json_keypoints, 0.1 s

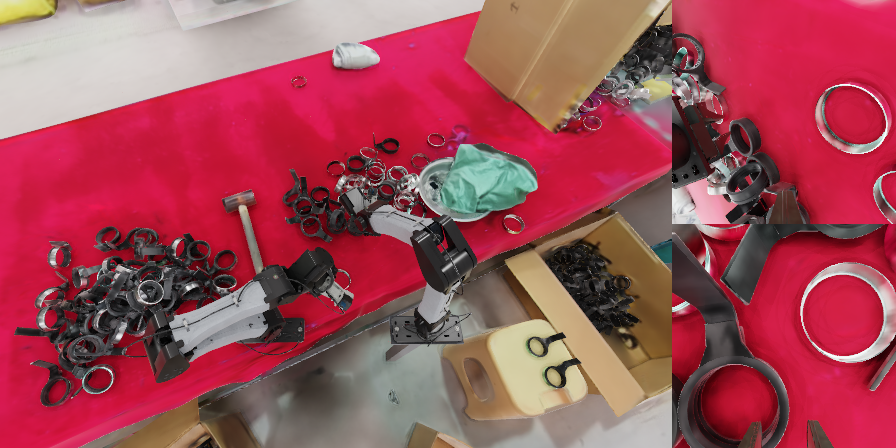R 333 -68 49, 44 -11 -89, -22 -98 2, 27. L 143 42 124, 45 -49 -75, -50 55 -66, 0. Camera -173 36 978, 48 0 -88, -1 -100 0
{"right": {"points": [280.5, -54.6, 156.0, 338.1, -45.6, 48.6, 328.0, -91.0, 49.5]}, "left": {"points": [88.9, 100.7, 214.1, 138.1, 47.7, 117.8, 148.1, 36.6, 131.1]}}

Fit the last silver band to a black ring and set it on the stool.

{"right": {"points": [283.1, -55.0, 148.3, 340.9, -46.4, 41.0, 330.9, -91.2, 41.8]}, "left": {"points": [89.0, 100.8, 214.0, 138.1, 47.9, 117.6, 148.1, 36.8, 130.8]}}
